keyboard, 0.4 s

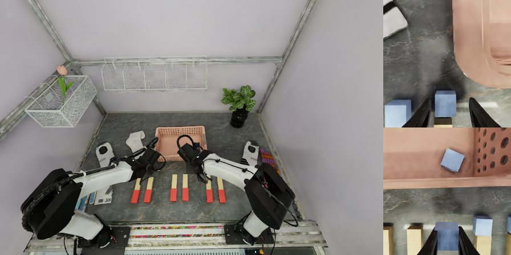R 21 730 333, -2 93 38, 100 2 1, 26. L -210 764 336, 1 91 42, 100 -2 0, 50. Camera 790, 0 77 64, 100 0 0

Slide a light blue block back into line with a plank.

R> x26
